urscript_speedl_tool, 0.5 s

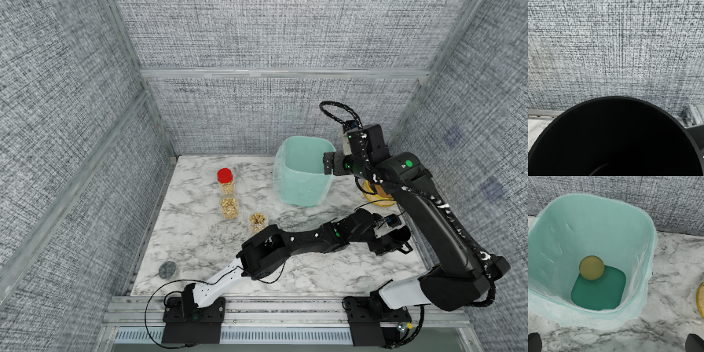R 236 494 479, -9 62 78, 99 -1 12, 92. L 442 700 320, 98 21 6, 6 2 -100, 79. Camera 876, 0 77 64, 100 0 0

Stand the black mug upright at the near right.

speedl(in_tool([0.000, 0.000, -0.001, 0.00, 0.00, 0.00]), a=5) # right
rq_move(0) # right
speedl(in_tool([-0.065, 0.020, 0.080, -0.01, 0.00, 0.01]), a=5) # left
rq_move(105) # left
